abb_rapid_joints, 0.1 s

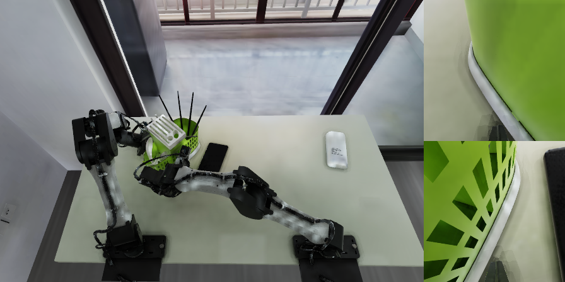R joints 72 155 135 -59 49 87, 289 169 22, 76 -11 -64, -27 -95 -15, 0. L joints 15 133 87 -61 56 102, 389 272 15, 6 -84 -53, -98 -15 12, 0. Camera -159 33 875, 55 3 -83, 1 -100 -3
T_ROB_R: MoveAbsJ [72.0,154.6,134.5,-58.7,49.3,87.0], vmax, fine, tool0;
T_ROB_R: g_MoveTo 0.0;
T_ROB_L: MoveAbsJ [15.2,133.2,87.3,-61.0,56.3,102.1], vmax, fine, tool0;
T_ROB_L: g_MoveTo 0.0;

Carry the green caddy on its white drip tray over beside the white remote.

T_ROB_R: MoveAbsJ [72.1,153.4,132.7,-55.6,49.3,85.7], vmax, fine, tool0;
T_ROB_R: g_MoveTo 0.2;
T_ROB_L: MoveAbsJ [14.9,133.1,87.2,-62.3,57.7,103.2], vmax, fine, tool0;
